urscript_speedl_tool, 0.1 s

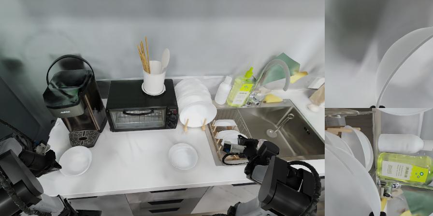R 407 700 463, -5 31 95, 0 -95 31, 5. L -427 736 312, 31 93 20, 80 -37 48, 4. Camera 813, 3 73 68, 100 -3 0

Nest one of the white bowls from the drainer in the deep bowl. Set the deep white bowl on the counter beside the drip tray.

speedl(in_tool([-0.002, 0.139, -0.072, 0.75, -0.03, 0.29]), a=5) # right
rq_move(255) # right
speedl(in_tool([-0.012, 0.001, 0.012, -0.02, -0.08, -0.03]), a=5) # left
rq_move(255) # left
